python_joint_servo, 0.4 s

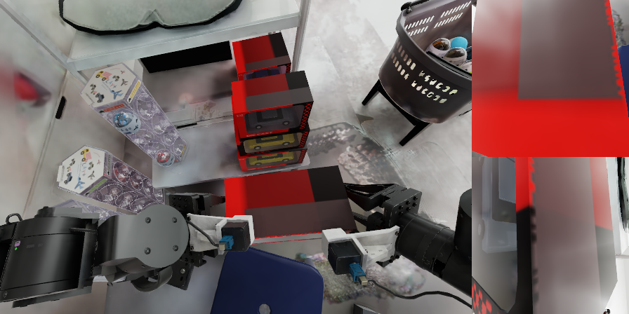R joints 40 55 51 -34 -13 -75, 211 -85 529, 44 66 -60, 66 21 72, 50. L joints -65 49 56 -56 -15 20, 140 111 525, 50 -46 -73, -86 -30 -41, 50. Camera 95 24 916, 36 22 -90, 26 -96 -13
right.servo_j([0.691, 0.963, 0.890, -0.594, -0.227, -1.306])
right.gripper.move(0.050)
left.servo_j([-1.138, 0.858, 0.978, -0.977, -0.265, 0.341])
left.gripper.move(0.050)

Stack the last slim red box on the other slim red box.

right.servo_j([0.558, 1.312, 1.304, -0.589, -0.617, -1.438])
right.gripper.move(0.051)
left.servo_j([-0.646, 1.082, 1.278, -0.796, 0.279, 0.774])
